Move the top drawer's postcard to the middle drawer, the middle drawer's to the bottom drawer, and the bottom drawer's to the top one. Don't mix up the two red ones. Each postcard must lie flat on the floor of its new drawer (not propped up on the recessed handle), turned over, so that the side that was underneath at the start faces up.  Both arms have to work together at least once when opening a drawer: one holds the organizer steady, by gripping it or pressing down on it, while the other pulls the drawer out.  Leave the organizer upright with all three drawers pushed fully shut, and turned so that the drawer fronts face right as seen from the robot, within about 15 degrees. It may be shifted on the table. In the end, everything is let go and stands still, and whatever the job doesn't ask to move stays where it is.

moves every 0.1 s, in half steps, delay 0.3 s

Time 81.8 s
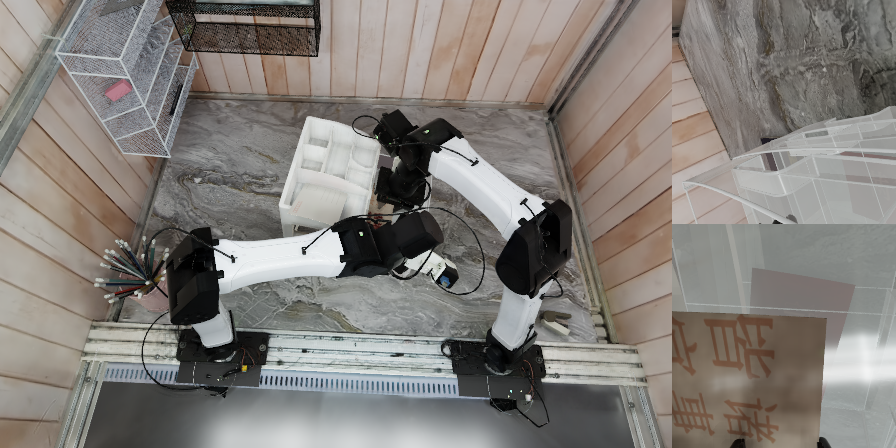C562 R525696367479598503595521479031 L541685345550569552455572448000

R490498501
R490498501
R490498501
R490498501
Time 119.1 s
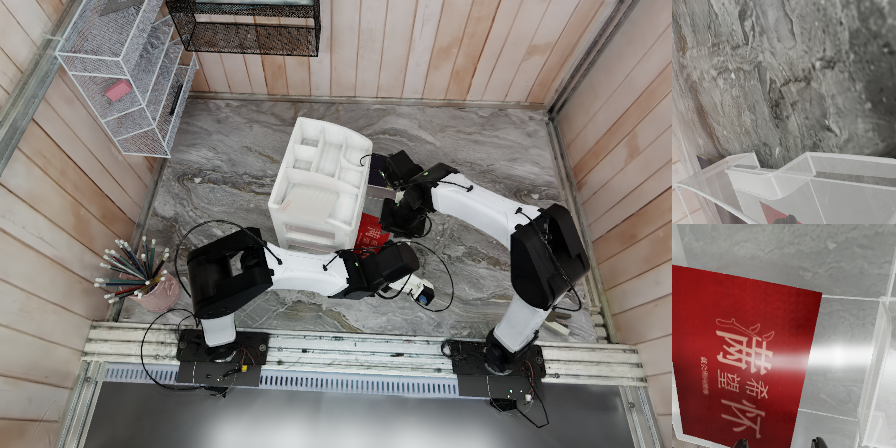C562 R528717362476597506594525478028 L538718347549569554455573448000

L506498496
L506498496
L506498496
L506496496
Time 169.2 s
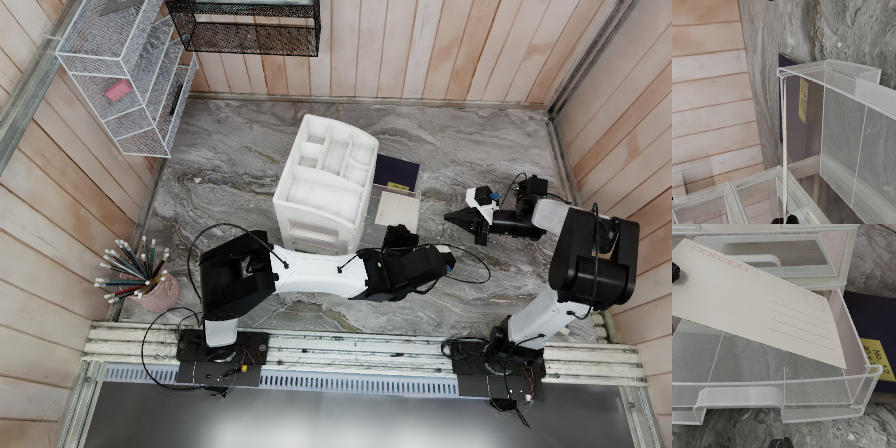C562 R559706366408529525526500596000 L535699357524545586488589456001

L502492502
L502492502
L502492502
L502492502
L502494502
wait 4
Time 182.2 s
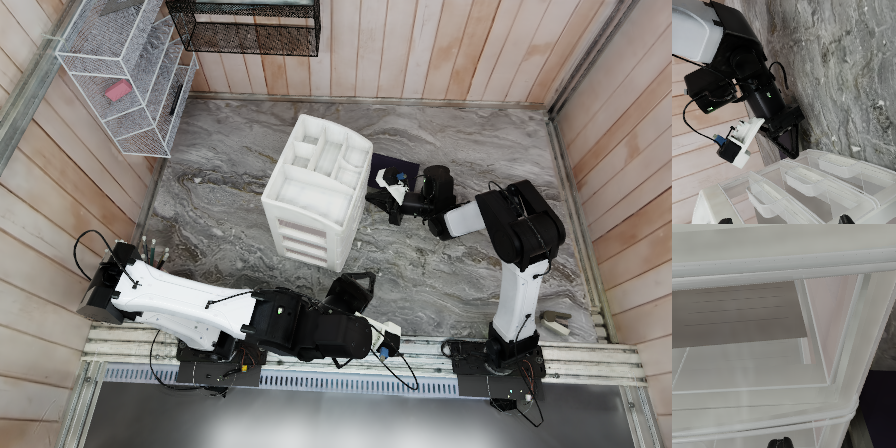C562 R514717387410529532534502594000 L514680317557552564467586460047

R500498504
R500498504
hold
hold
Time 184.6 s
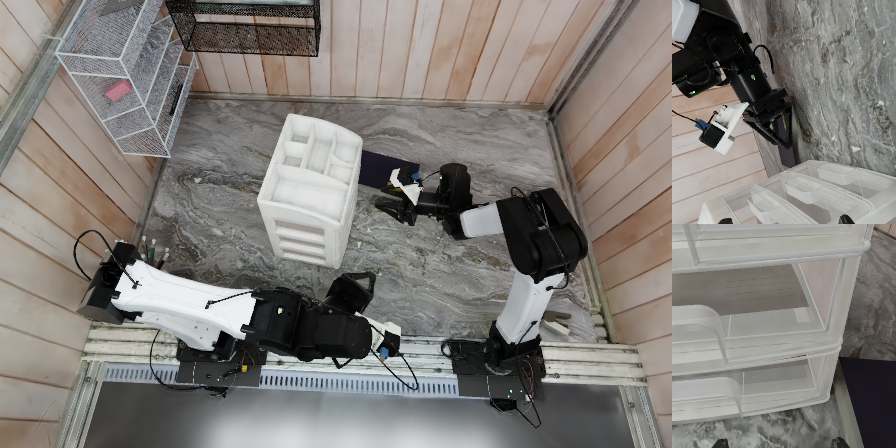C562 R523710382409529531532500595046 L514680317557552564467586460047

R550472409490484501500
R535488422488486501500
R518508439486488501500
R509514451486490501500
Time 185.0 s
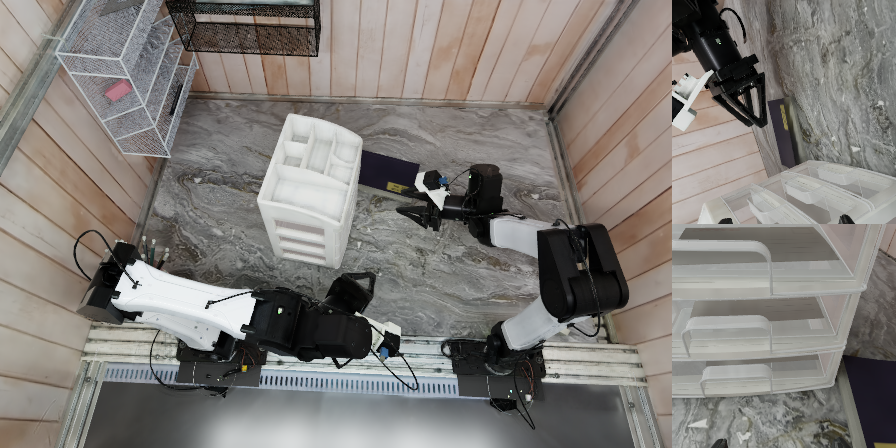C562 R534698373409528530530496595046 L514680317557552564467585460047

R506510462488492503500
R504506468492492502500
R504502470494494502500
R504500472494494502500
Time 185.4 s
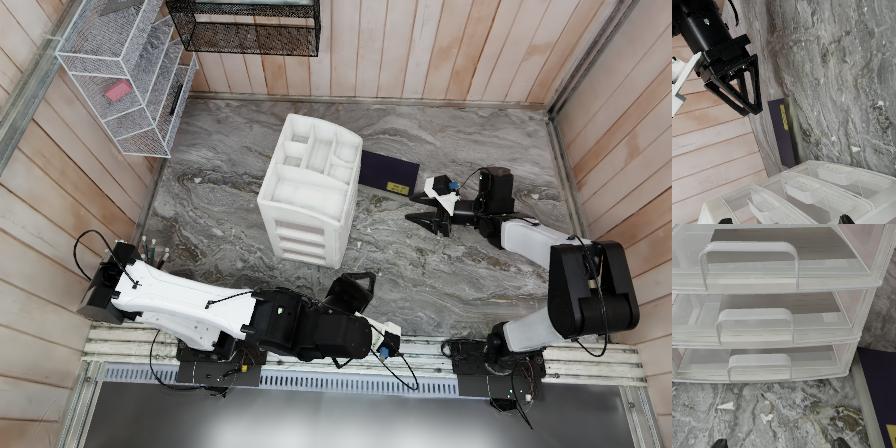C562 R536698368408530526527498596046 L514680317557552564467585460047

R503500478496496502500
R501500486
R500502492
hold
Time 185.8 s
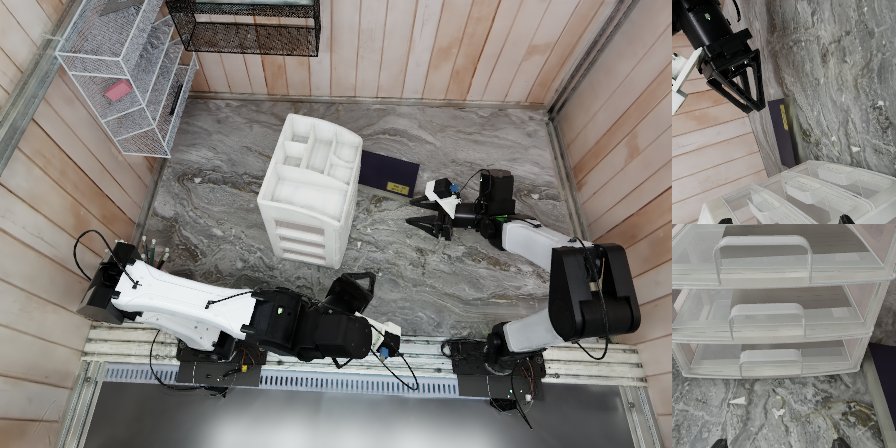C562 R537698365408530524525500597046 L514680317557552564467585460047

hold
hold
hold
hold
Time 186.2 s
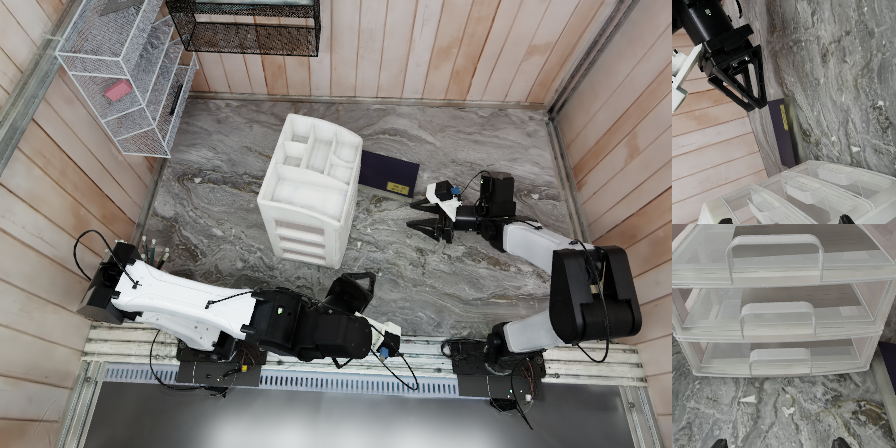C562 R537698364407529522524502597046 L514680317557552564467585460047

hold
hold
hold
hold
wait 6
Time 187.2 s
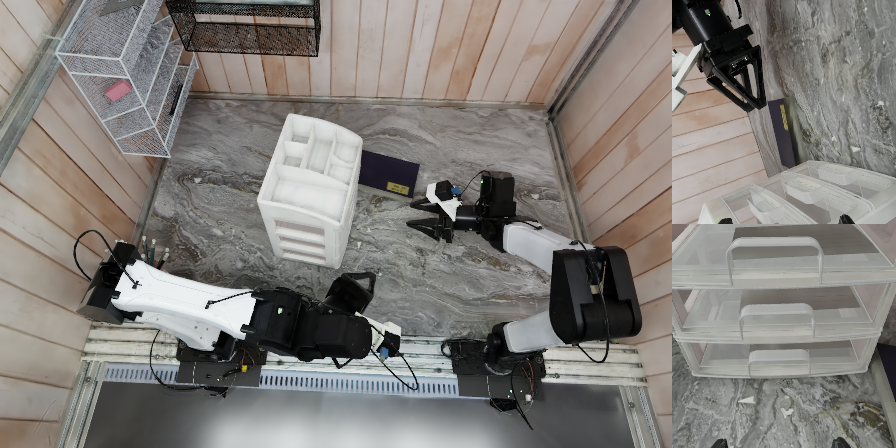C562 R537698364407529522524501597046 L514680317557552564467585460047

done
